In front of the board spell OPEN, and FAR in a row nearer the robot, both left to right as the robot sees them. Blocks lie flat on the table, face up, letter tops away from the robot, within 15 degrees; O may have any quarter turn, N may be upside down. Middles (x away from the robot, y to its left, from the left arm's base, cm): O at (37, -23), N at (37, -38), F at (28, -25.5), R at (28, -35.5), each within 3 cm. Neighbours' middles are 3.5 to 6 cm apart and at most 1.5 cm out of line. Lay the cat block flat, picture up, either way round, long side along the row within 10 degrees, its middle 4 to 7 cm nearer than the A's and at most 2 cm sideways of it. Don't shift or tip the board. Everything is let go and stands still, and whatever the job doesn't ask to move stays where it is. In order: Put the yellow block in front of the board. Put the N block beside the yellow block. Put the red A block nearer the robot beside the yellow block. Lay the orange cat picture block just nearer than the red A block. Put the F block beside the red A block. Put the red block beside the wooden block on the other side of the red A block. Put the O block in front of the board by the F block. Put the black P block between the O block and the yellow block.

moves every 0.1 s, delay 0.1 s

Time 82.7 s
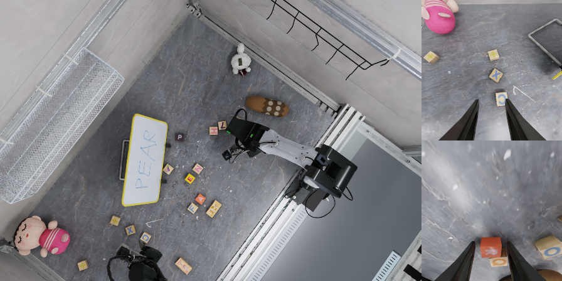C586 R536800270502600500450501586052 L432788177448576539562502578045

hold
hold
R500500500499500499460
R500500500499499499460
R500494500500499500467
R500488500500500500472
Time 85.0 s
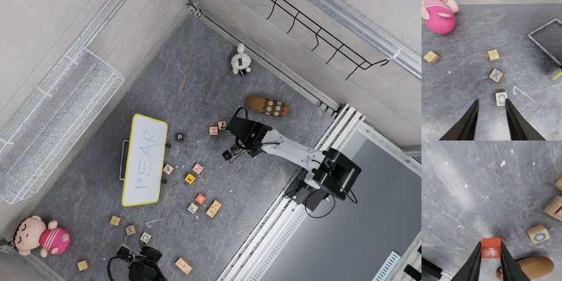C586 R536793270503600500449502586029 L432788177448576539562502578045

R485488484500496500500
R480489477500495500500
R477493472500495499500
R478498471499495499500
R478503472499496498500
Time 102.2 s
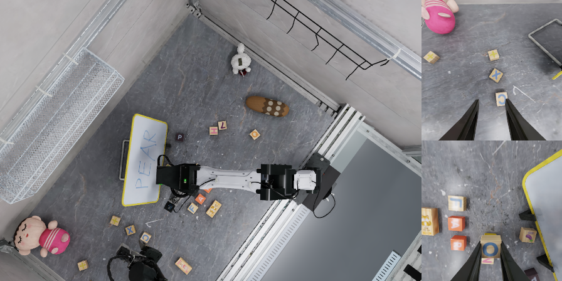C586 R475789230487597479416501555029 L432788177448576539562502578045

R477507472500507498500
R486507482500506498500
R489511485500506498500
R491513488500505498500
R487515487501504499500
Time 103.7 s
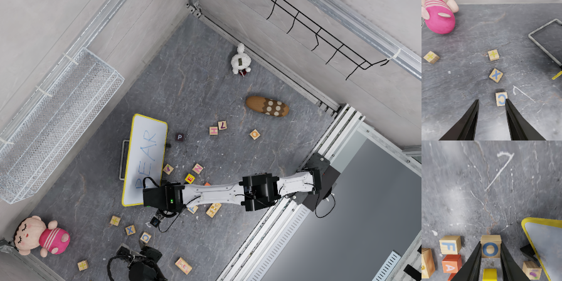C586 R465796218488597481421502561029 L432788177448576539562502578045

R499514500
R499512500
R499511500
R500511500
R500510500
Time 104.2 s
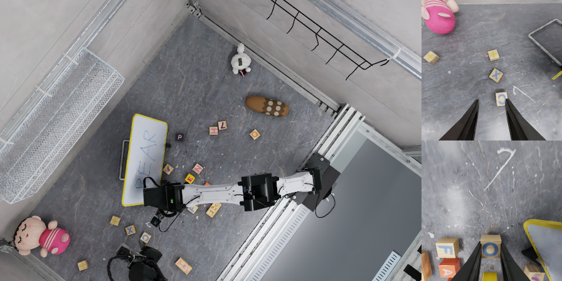C586 R465797218488597481421502561029 L432788177448576539562502578045

R500509500
R500506500
R499503500
hold
hold
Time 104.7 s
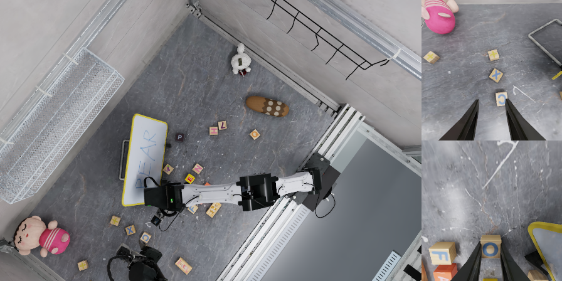C586 R465800218488597481421502561029 L432788177448576539562502578045

hold
hold
R500500500500500500517
R500500500500500500517
R500499500500500500511
hold
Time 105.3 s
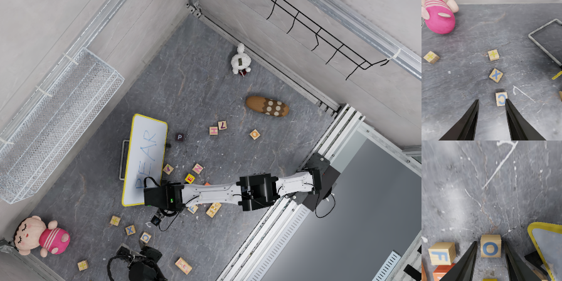C586 R465800218488597481421502561045 L432788177448576539562502578045

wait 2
R499492500499500502500
R497484499499500504500
R495474499499500506500
R493463499499500508500
R493455500499501510500
R492446502498502511500
R495448512498507510506
R498456522497512508506
R502467529497516506500
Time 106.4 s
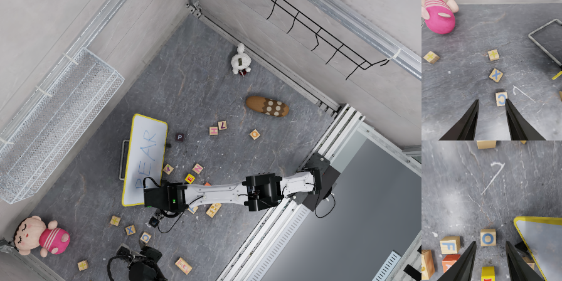C586 R464790218481596480423498564051 L432788177448576539562502578045

R503475537496519505500
R501479539496521506500
R499478537497520508500
R497476534497520509500
R495475534497520510500
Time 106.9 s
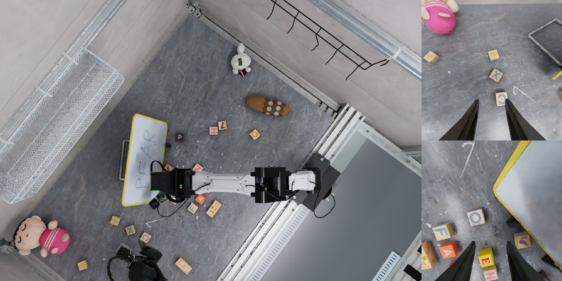C586 R468790230478596482439501579051 L432788177448576539562502578045

R495475535498520510500
R496477537498520510500
R496477537498520509500
R496477537498520510500
R496477537499520510500
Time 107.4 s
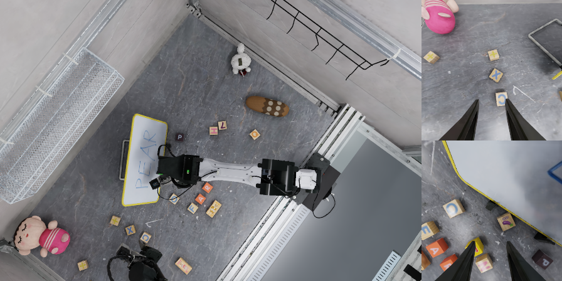C586 R469790242471595486460501591051 L432788177448576539562502578045

R497477537499520510500
R497476538500520510500
R497476538500520510500
R497477538500520510500
R497477538501520511500
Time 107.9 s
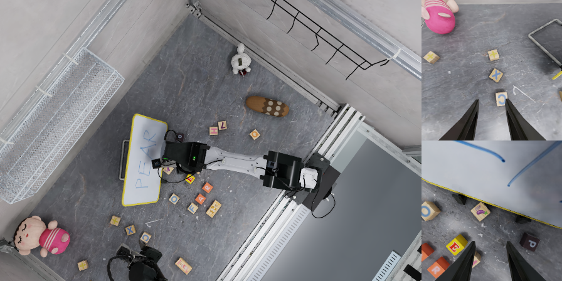C586 R471790254466594492483502598051 L432788177448576539562502578045

R498478539501520511500
R498479539501520511500
R497481538501519511500
R496483535502518510500
R496483530502515510500
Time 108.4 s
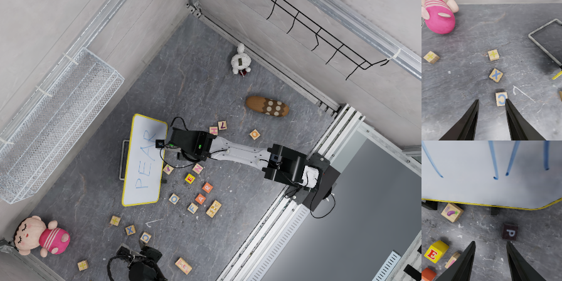C586 R473791266461592500506503600051 L432788177448576539562502578045

R495485524503511509500
R496487519503508509500
R495488516503506508500
R495489514503506507500
R494486513503505507500
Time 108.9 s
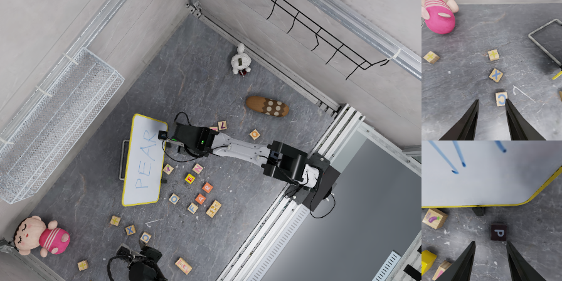C586 R474794271459591504517503599051 L432788177448576539562502578045

R495489512503504507500
R497492511502503506500
R497494510502502505500
R496491510502502505500
R496490510502502505500
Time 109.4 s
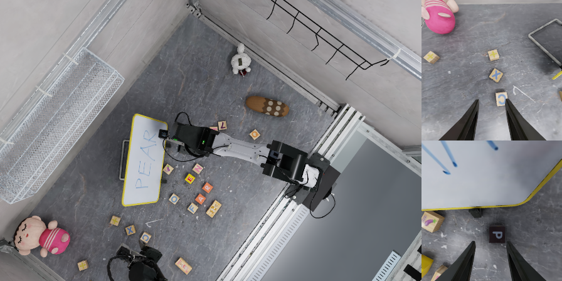C586 R474795272457590505518503598051 L432788177448576539562502578045

R497490509502502505500
R497491509502502504500
R498491509502502504500
R497490509502502504500
R498491508502502504500
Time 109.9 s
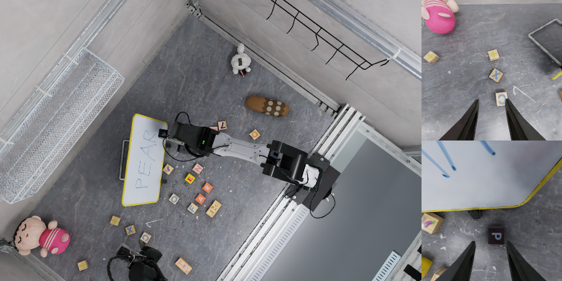C586 R473795272456590506519503598051 L432788177448576539562502578045

R498491505501501503500
R498491502
R498490501
R498491501
R498493500
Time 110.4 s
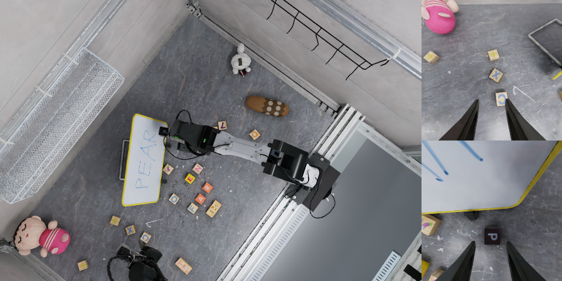C586 R473794274455589507520502598051 L432788177448576539562502578045

R499497500
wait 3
R498506501
R496511502500498500500
R496518502
R497526502
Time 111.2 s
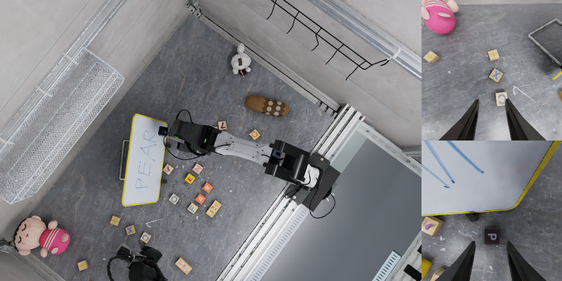C586 R472792275452588508520502598051 L432788177448576539562502578045

R499530500
R502535498499498496500
R504531497499498496500
R504526497499498496500
R504522497499498496500
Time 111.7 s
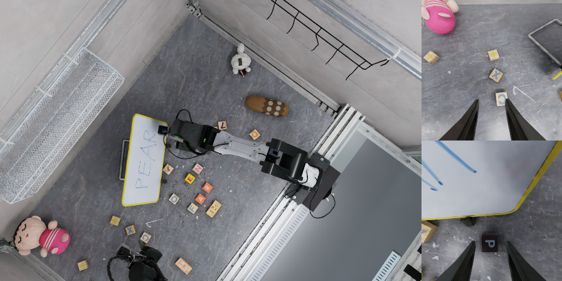C586 R471795275451587509520502598051 L432788177448576539562502578045

R504521497499498496500
R504521497499498496500
R504521496499498496500
R505519496499498496460
R504514497499499497460
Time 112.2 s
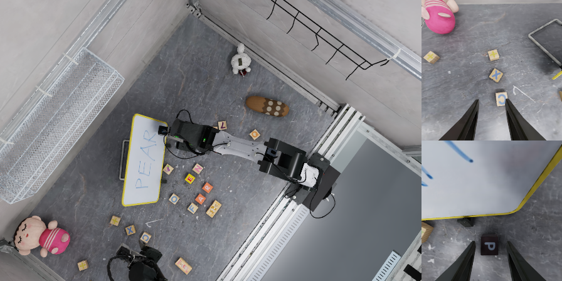C586 R472799275453588508520502598032 L432788177448576539562502578045

R501505498499499499468
R501504498499499499472
R502504498499499499472
R502504498499500499472
R502498498
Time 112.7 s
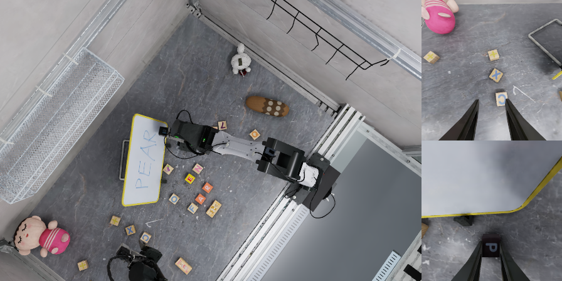C586 R471799275453588508519501598028 L432788177448576539562502578045

R502493498
R502485498
R502477498
R502477498
R500478499
R498478500
R497478500
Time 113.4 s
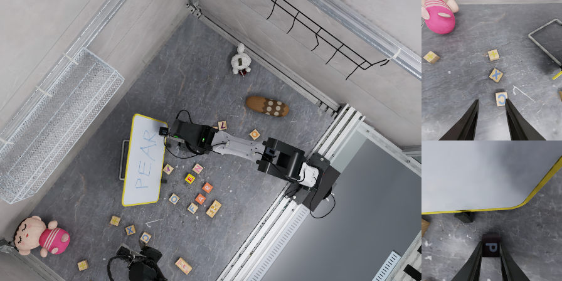C586 R473799275456589507519502598028 L432788177448576539562502578045

R497478500
R496478501
R496478501501500503490
R494479501501500504490
R494483501501500504490
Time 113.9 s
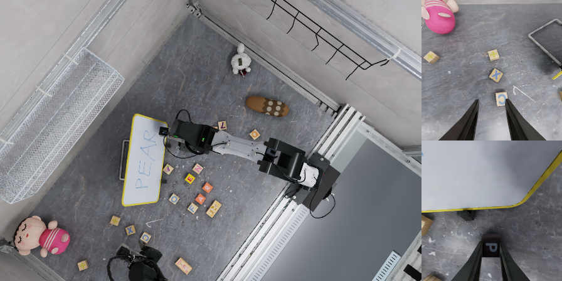C586 R473797274456590506519502598028 L432788177448576539562502578045

R496491501
hold
R500503500
R500503500
R500503500
R500503500
R500503500
R500503500
R500503500
R500503500
R500503500
R500503500
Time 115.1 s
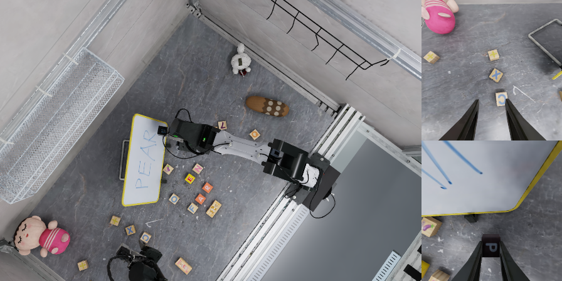C586 R472793275453588507519502598028 L432788177448576539562502578045

R500503500
R501503500
R501503500
R501503500
R501499495500497499507
R501494490500494499500
R502493480500488499500
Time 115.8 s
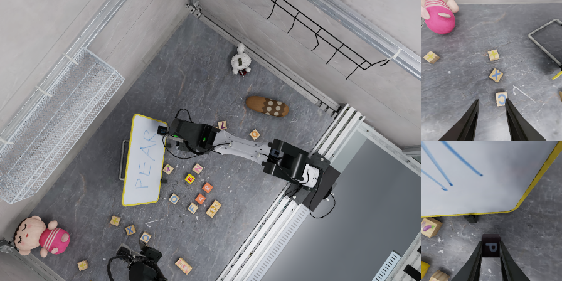C586 R472793274453588507518502598028 L432788177448576539562502578045

R503491473500483499500
R503490466500479499500
R504489462500476500500
R506489461500475500500
R507489462501475500500
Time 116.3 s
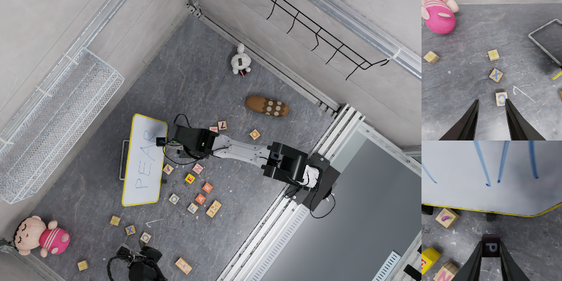C586 R471793265453588496496503600028 L432788177448576539562502578045

R507490462501475500500
R507491461500475500500
R508492461500475500500
R508492461500475500500
R508491462500475500500
